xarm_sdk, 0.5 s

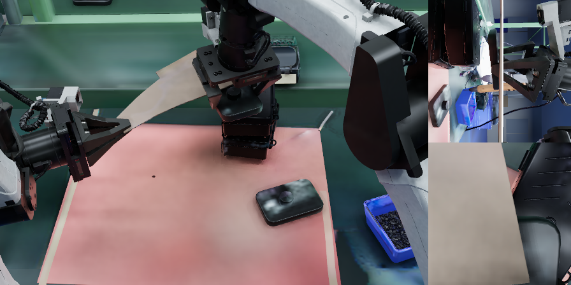R 397 18 146, 20 8 -98, 40 -92 0, 65. L 327 178 147, 42 -91 0, 0 0 100, 3. Camera -249 1 704, 70 5 -71, 4 -100 -4
right.set_servo_cartesian([397.2, 17.9, 146.4, 179.9, -12.6, 23.4])
right.set_gripper_position(584)
left.set_servo_cartesian([327.4, 177.6, 146.9, 90.1, 0.2, 24.6])
left.set_gripper_position(23)

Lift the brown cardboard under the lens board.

right.set_servo_cartesian([403.8, 19.4, 153.5, 179.8, -14.7, 22.9])
right.set_gripper_position(452)
left.set_servo_cartesian([322.4, 175.8, 143.9, 90.2, 1.1, 22.8])
left.set_gripper_position(0)
